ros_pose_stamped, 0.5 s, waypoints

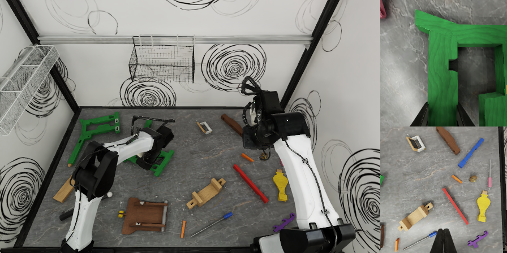R 305 -271 301, 46 0 -89, -1 -100 0, 0. L 380 140 30, 18 35 -92, 89 -45 0, 32. Camera -125 -53 897, 64 -1 -77, -1 -100 1
right_pose: {position: {x: 0.3053, y: -0.2714, z: 0.3010}, orientation: {x: 0.972, y: -0.005, z: 0.236, w: 0.001}}
right_gripper: {position: 0.0000}
left_pose: {position: {x: 0.3798, y: 0.1401, z: 0.0295}, orientation: {x: -0.834, y: -0.513, z: -0.172, w: 0.106}}
left_gripper: {position: 0.0320}

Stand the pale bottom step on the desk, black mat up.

right_pose: {position: {x: 0.3052, y: -0.2716, z: 0.3010}, orientation: {x: 0.972, y: -0.006, z: 0.237, w: 0.001}}
left_pose: {position: {x: 0.3812, y: 0.1487, z: 0.0371}, orientation: {x: -0.818, y: -0.529, z: -0.197, w: 0.110}}
left_gripper: {position: 0.0000}
